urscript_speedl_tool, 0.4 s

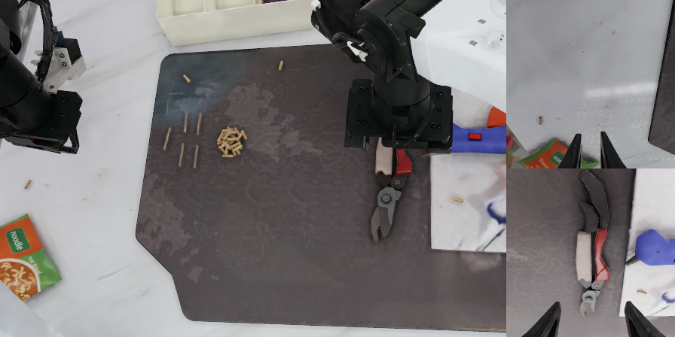R 50 641 303, -2 100 1, 99 2 -15, 64. L -376 648 342, -1 100 -4, 97 1 -23, 18. Camera 719, -17 90 40, 98 18 0

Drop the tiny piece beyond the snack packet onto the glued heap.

speedl(in_tool([0.000, 0.000, -0.002, 0.00, -0.01, 0.00]), a=5) # right
rq_move(77) # right
speedl(in_tool([-0.078, -0.119, 0.011, -0.01, 0.00, 0.22]), a=5) # left
rq_move(192) # left
